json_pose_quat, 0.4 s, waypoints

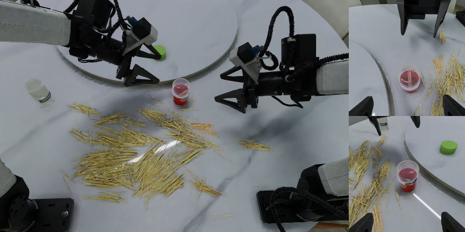R 284 -152 101, 28 86 -42, 94 -33 -5, 79. L 327 22 132, -6 -89 -45, -100 8 -3, 79. Camera -86 2 561, 53 -4 -85, -4 -100 3
{"right": {"position": [0.284, -0.152, 0.101], "rotation": [0.328, -0.695, -0.478, -0.426], "gripper": 0.079}, "left": {"position": [0.327, 0.022, 0.132], "rotation": [0.377, 0.572, -0.630, 0.365], "gripper": 0.079}}

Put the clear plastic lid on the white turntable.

{"right": {"position": [0.288, -0.146, 0.093], "rotation": [0.331, -0.683, -0.484, -0.435], "gripper": 0.080}, "left": {"position": [0.324, 0.010, 0.110], "rotation": [0.389, 0.567, -0.635, 0.352], "gripper": 0.080}}
